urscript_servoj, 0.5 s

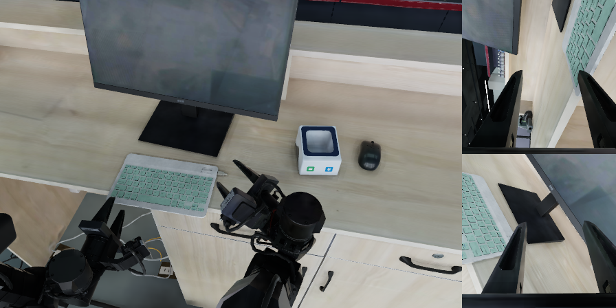R joints -28 72 -17 -52 66 -43, 256 -312 168, 78 62 1, 46 -59 66, 49. L joints -77 128 -55 -66 68 75, 250 -63 55, 98 -18 -1, -4 -15 -99, 48. Camera -124 -321 690, 64 1 -77, 0 -100 -1
servoj([-0.4838, 1.2593, -0.2905, -0.9121, 1.1603, -0.7560]) # right
rq_move(137) # right
servoj([-1.3456, 2.2364, -0.9558, -1.1469, 1.1878, 1.3156]) # left
rq_move(139) # left

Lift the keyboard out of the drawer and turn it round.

servoj([-0.4695, 1.3119, -0.3118, -0.9215, 1.2064, -0.8138]) # right
rq_move(139) # right
servoj([-1.3752, 2.3500, -1.1260, -1.1129, 1.2121, 1.4375]) # left
rq_move(140) # left
